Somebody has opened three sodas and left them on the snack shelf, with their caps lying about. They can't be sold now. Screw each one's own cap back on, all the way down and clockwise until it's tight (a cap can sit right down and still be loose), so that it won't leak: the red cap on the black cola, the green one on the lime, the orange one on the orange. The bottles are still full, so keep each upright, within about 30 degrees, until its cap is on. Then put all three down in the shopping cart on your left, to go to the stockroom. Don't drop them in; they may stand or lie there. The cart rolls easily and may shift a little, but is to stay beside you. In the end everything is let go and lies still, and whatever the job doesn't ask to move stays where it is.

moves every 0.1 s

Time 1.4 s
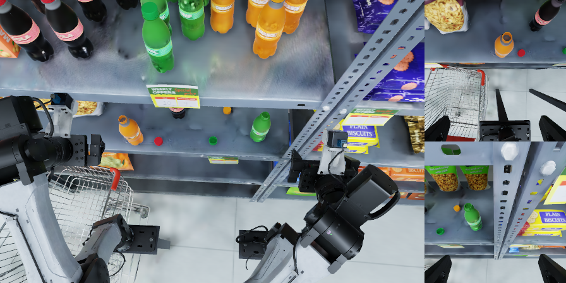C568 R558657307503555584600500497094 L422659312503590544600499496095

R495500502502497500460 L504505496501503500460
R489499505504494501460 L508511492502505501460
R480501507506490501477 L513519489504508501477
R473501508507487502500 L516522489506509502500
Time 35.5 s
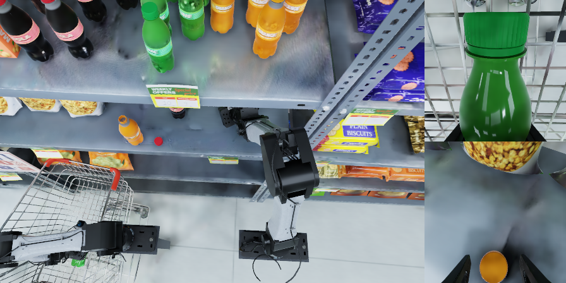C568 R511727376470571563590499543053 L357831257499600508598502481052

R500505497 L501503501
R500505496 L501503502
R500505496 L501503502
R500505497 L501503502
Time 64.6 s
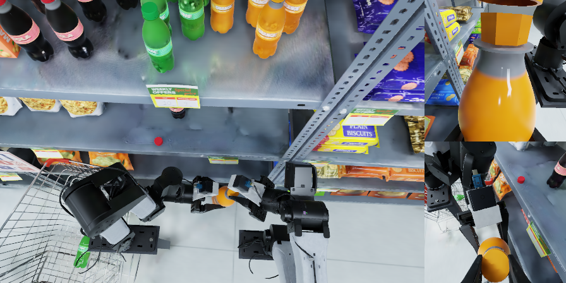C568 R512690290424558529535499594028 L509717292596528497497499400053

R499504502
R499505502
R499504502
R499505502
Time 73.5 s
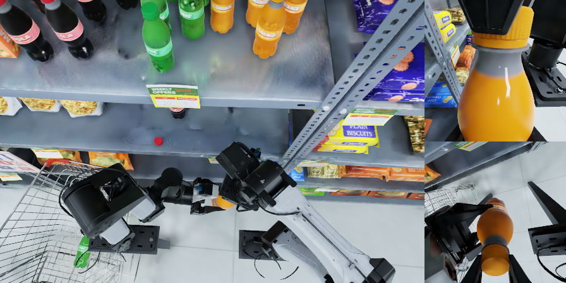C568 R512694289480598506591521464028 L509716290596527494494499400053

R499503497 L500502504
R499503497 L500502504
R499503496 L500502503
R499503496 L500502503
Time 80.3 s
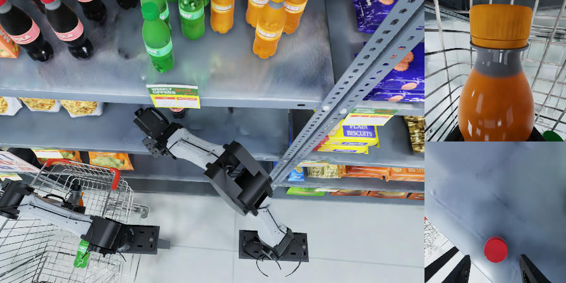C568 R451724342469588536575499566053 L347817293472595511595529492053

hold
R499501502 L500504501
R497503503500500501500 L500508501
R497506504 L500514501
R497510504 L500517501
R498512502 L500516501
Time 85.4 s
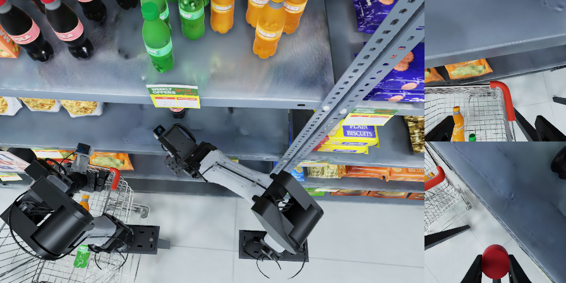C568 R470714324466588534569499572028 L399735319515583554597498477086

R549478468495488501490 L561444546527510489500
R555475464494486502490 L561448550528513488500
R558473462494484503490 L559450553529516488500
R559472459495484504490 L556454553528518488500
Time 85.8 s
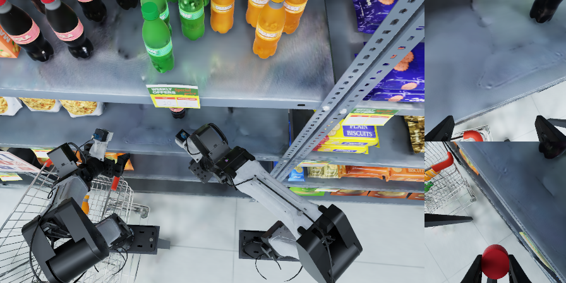C568 R486706317461587529563503578028 L420721332533565569592496461086

R559472456495483505490 L552455553528519488500
R556474453496484505490 L548459552526519488500
R553475450496485506490 L546462551525519489500
R546478448497486507490 L540462551524518491500
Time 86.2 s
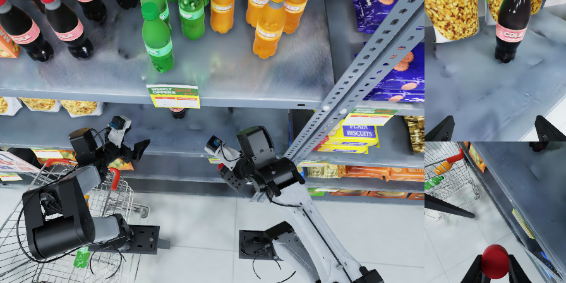C568 R508693307452583527556506583028 L440715346558544569579491439086

R540480448498488507490 L536461551525516492500
R528482451499489507490 L530466545523513494500
R519482454500490507490 L528472537520512494500
R512481463502493507490 L522479529515509495500
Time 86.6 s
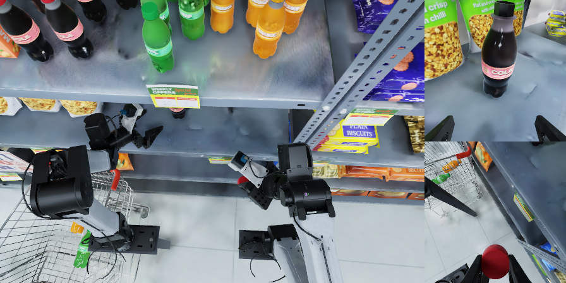C568 R519688297448581528554506584028 L450712356570531565569493428086

R509480472503497506490 L519485524512507496500
R502486479502497505490 L512486516510504498500
R497490484501496504490 L506487510508503499500
R494493488500495504490 L501485507507501500500
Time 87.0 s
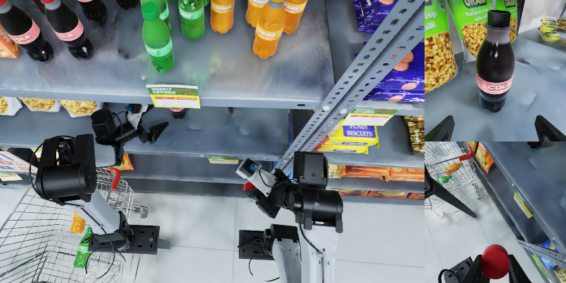C568 R523685292446579530554505584028 L455712360575525562565495424086

R494494491500497503490 L500486507506501500500
R495493492500498503490 L500488506506500500500
R495493493500498503490 L500488507506500500500
R496494495 L500491505505500501500
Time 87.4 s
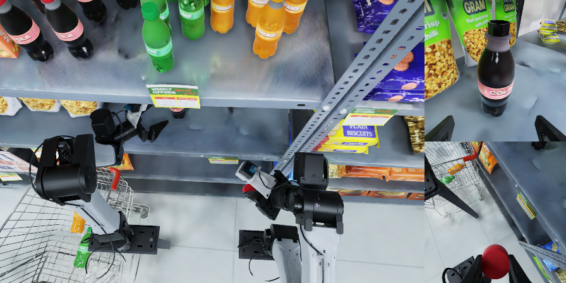C568 R522684291445578529553505585028 L455710361575523562565497424086

R497497496 L500494504
R498499498 L500497502
hold
hold
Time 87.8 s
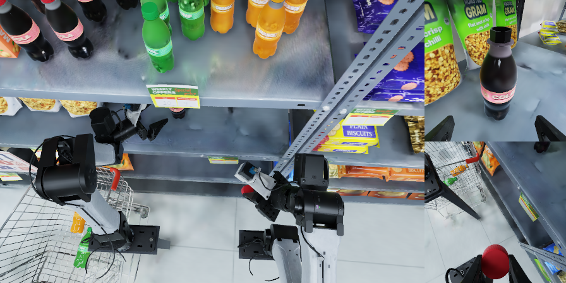C568 R521683290443577529552506585028 L455709362575521563565499424086

hold
L505497505503499499500
L509493511506498497500
L515497515507497496500
L516503517505496495500
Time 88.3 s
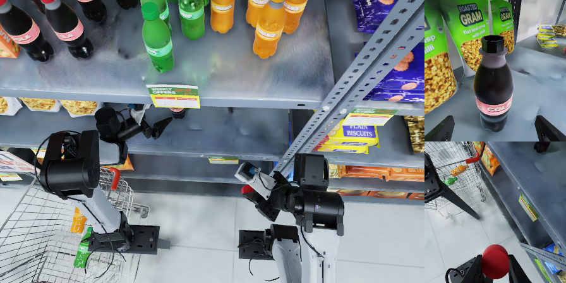C568 R521683290443577529552506585028 L460708364577517562563500422086

L517505519504496495500
L516504521504496494500
L514504521504496495500
L512506519503496495500
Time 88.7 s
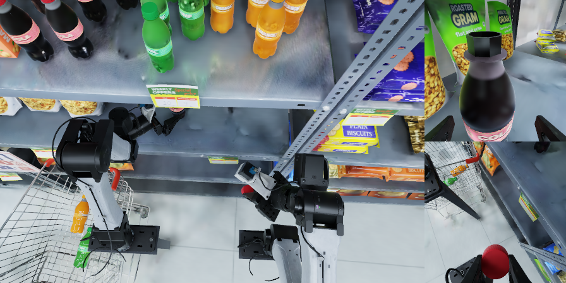C568 R521683290443577529552506585028 L466711368578512562562500422086

L509506515502496496500
L506507513501496497500
L501505509501496498500
L498504506500496499500
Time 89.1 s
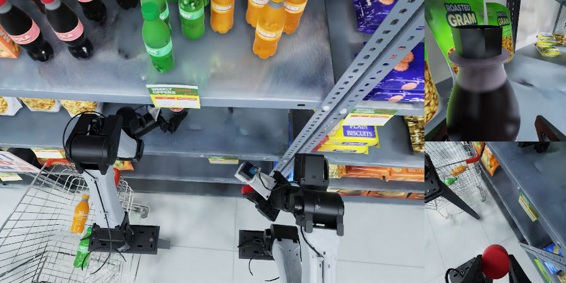C568 R521683290443577529552506585028 L471712371578508562562500421086

L496503504499496499460
L496504503499497499460
L496504503499497499472
L497505502498498499488
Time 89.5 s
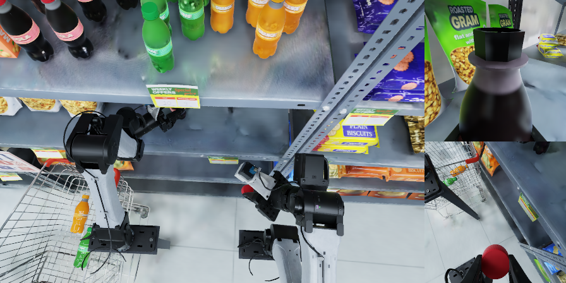C568 R521683290443577529552506585028 L470712372578507563563500422053

L497505502498498500488
L497505501498498500488
R500500500 L500497499499500500490
R499500500501499500490 L502489497499501500490
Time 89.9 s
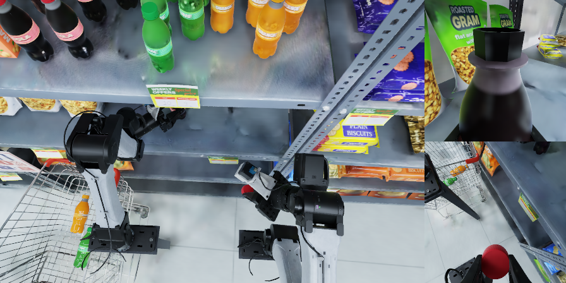C568 R521683290443577529551506586028 L470712372577507563563499422053

R498499501501498500490 L512483487500504501490
R497499501501497500490 L521478478502507501490
R496499501501496500490 L535477464503511501490
R496498501501496500490 L544477456506514502490
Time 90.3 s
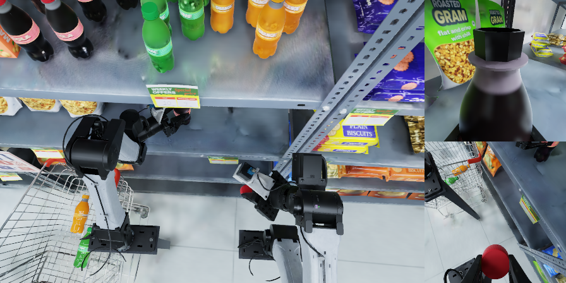C568 R520683290442577528549505587028 L475712367580510560560495420053

R496497501501496500490 L549478448507516502490
R496496501501496500490 L549479444508517502490
R495495501501496500490 L546480440508517503490
R495495501501495500490 L543480438508517503490
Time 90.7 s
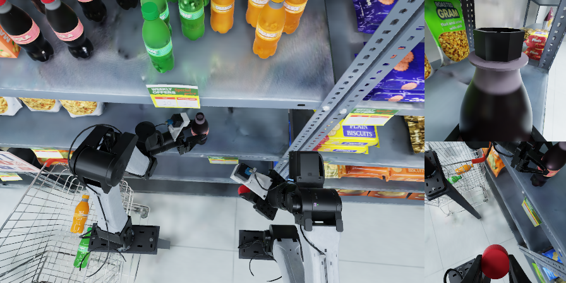C568 R519683290441577526545505589028 L490712348589514544545494411053

R496494501501495500490 L538482435508517503490
R497494501500496500490 L534483434508517503490
R496494501501495500490 L529489434508517503490
R496494499501495500490 L525495433507517504490
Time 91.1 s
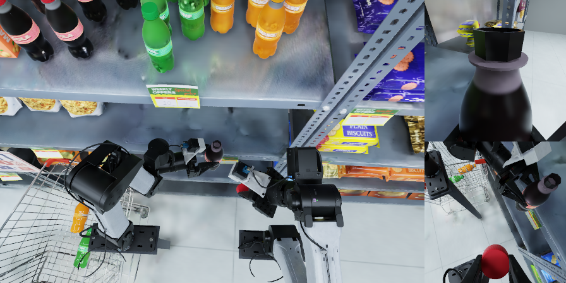C568 R518681290440577523541504591028 L503712322595520523524495403053

R496497500501495500490 L520500436506517504490
R496499501501495500490 L516502439505516504490
R496504501500495500490 L512500448505514503490
R495508502500496500490 L510498455506513501490
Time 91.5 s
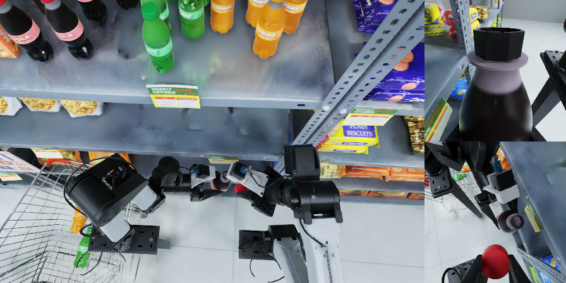C568 R517681290439577521537504593028 L507718301596528505507494400053

R496514499499496500490 L507495464506511500490
R496521496497497500490 L506493469506510499490
R498517496497498500490 L504489481506507497490
R498510498 L503486491507504495490
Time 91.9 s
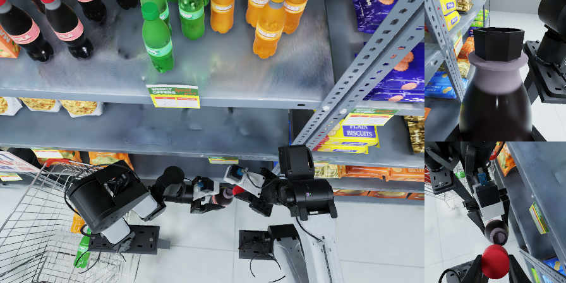C568 R516685290439577517534506594028 L508720292595532496499493400053

R499503500 L502485498507502495490
R500503499 L502484499507502494490
R500503498 L502484500507502494490
R500503498 L502483499507502494490
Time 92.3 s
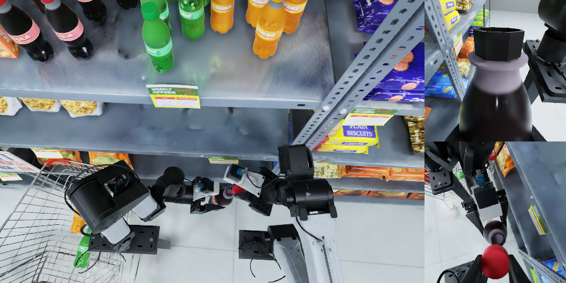C568 R515685290439577518534505594028 L508720292595532497499494400053

R500503498 L503484499506502494490
R500502498 L503485500505502495490
L502491500503502496490
L501495498
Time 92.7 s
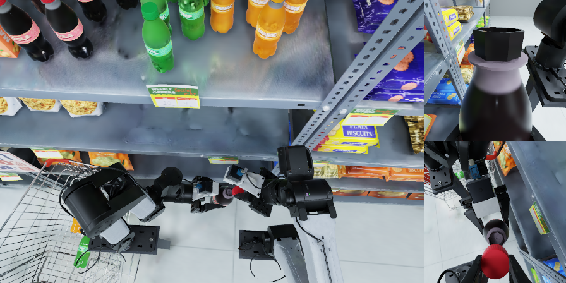C568 R515686290439577517534506594028 L509717292596528498498499400053

L501498498
L500501498
L500502499
L500503500
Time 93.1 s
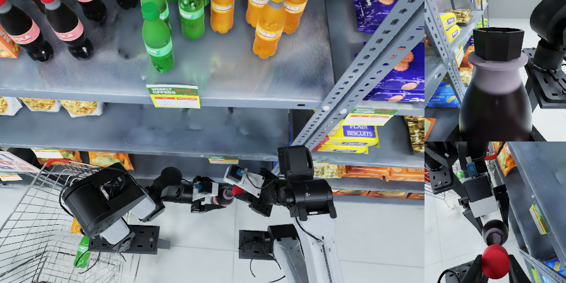C568 R515686290439577517534506594028 L509716292596527496496500400053

L500503500
L500503500
L500503500
hold
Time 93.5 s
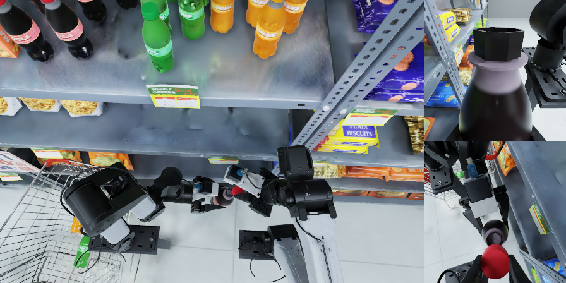C568 R515686290439577517534506594028 L509716291596527496496499400053

hold
hold
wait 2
R497501503500502500490
R495501506501503499490
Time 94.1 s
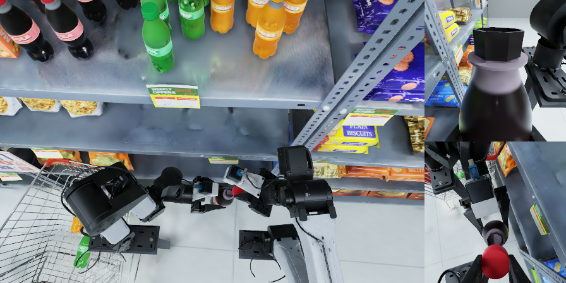C568 R515686289438577517533506594028 L509716291596527496496499400053

R492502507502503500490
R493502509503503499490
R495508508503503498490
R497513507502503498490
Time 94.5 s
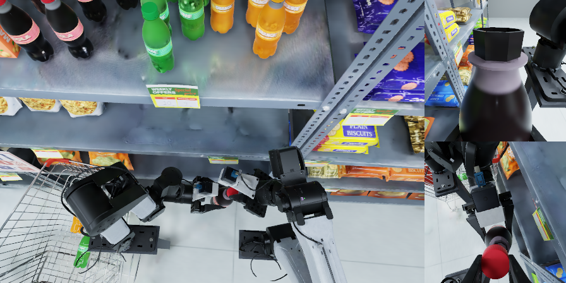C568 R512687289437576516531506595028 L509716291596527496496499400053

R499514507502504498490
R500510509502504498490
R500507510503504498490
R500507510503503498490
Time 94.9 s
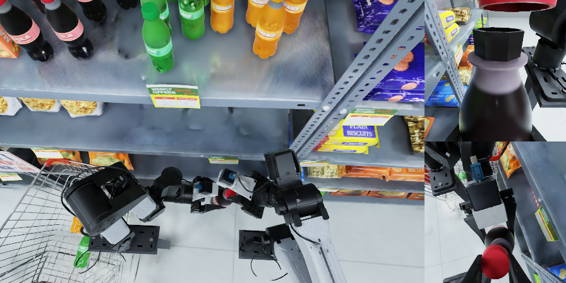C568 R511691289437576516532507595028 L509716291596527496496499400053

R501509508502503498490
R501509507502503498490
R501508506502502498490
R501509504501502497490
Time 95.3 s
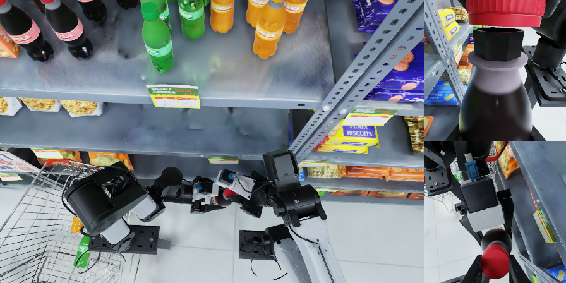C568 R511693290437576518532505595028 L509717291596528496496498400053

R502508502500502497490 L500498501
R502506502499502498490 L501496501
R502505503499502498490 L501495501
R502505503499502498490 L501495501
R502505502499502498490 L501495502
R502505502499502498490 L501495501
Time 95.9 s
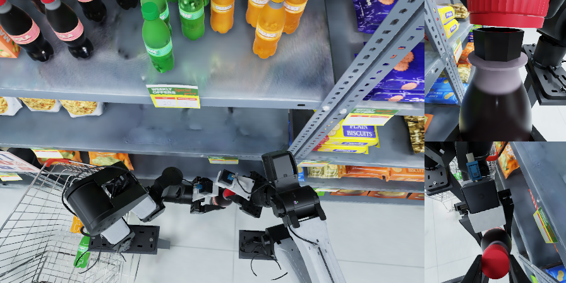C568 R510694290437576518532504595028 L509718291596529496497497400053

R502505502499502498490 L501495501
R502504501499502498490 L501495500
R501503500 L501495500
L501496500
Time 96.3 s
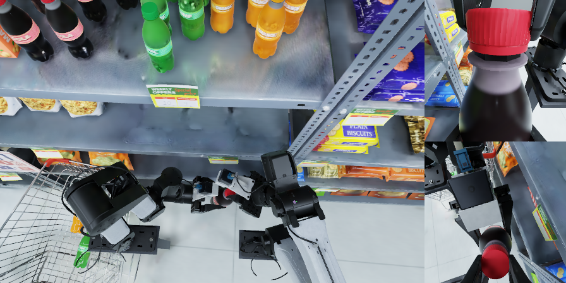C568 R511695291439577519534504594028 L509716292596527496496499400053

hold
hold
R500500500500500499527
R500500500500500499527
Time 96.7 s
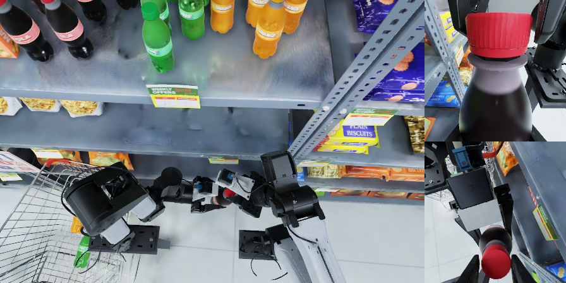C568 R511695291439577518534505594035 L509716292596527496496499400053

R500499501500500500519
R501498502 L499505498
R501498502 L499507498498500503490
R500498502 L499507499498500503490
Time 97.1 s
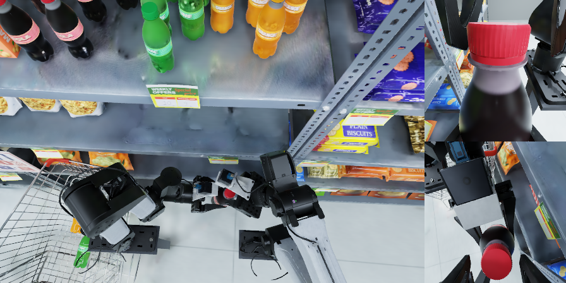C568 R511695290439578517534506594054 L509715292597525496496501400053

R503500500506487492500 L499507499498499503490
R507503499511475484500 L499506500498499503490
R508501500514464478500 L499505500
R508498502516459476500 L499503501
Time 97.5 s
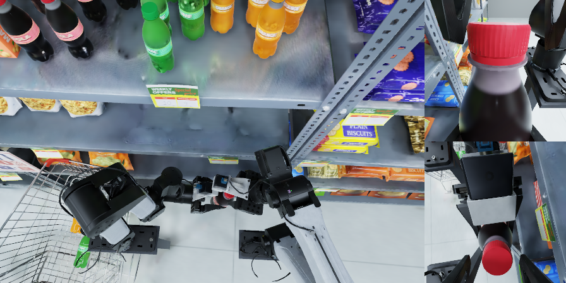C568 R512697290446583511518499598054 L509716291596527496496499400053

R507496502517456475500
R507496502517455475500
R506496501515458477500 L500499502
R506496501514462479500
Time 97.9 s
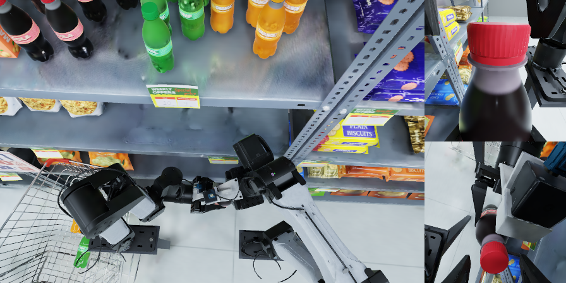C568 R511696291466594502468486594054 L509717292596528496497498400053

R505497501511470483500
R503496500509476487500
R504496501505485492500
R504497500503492495500
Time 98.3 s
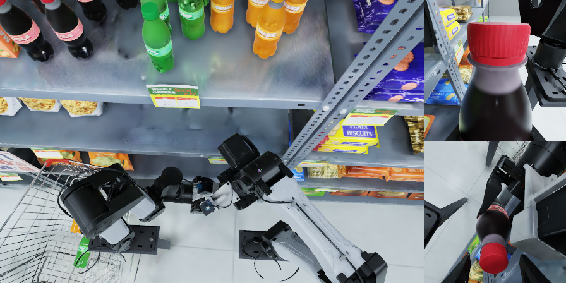C568 R511695291477597502446485583054 L509717292596528497497498400053

R504497500502496497500
R503497499501497498500
R502497499
R502497499
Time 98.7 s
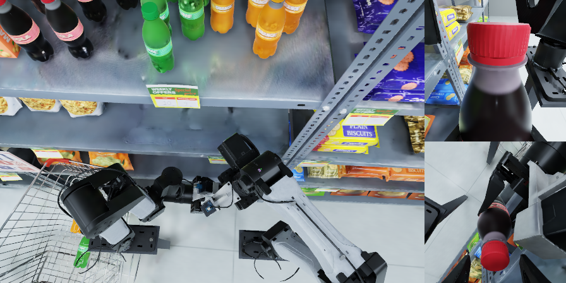C568 R512695291478598503444486582054 L509717292596528497497498400053

R501497500
R501498500
hold
hold
